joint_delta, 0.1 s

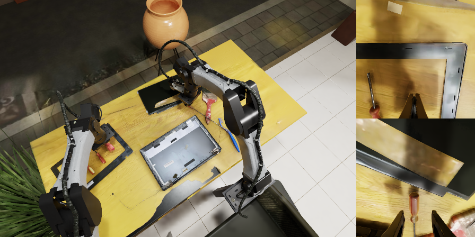R joints -1 130 105 -62 0 -21, 448 -299 36, 4 -1 -100, 34 -94 2, 38. L joints -21 144 125 -62 -6 -32, 495 121 21, 18 5 -98, 20 -98 -1, 5. Camera 117 -23 792, 34 -22 -91, -54 -84 0

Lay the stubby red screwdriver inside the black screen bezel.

R503525499497502513499 L497521503502499497495
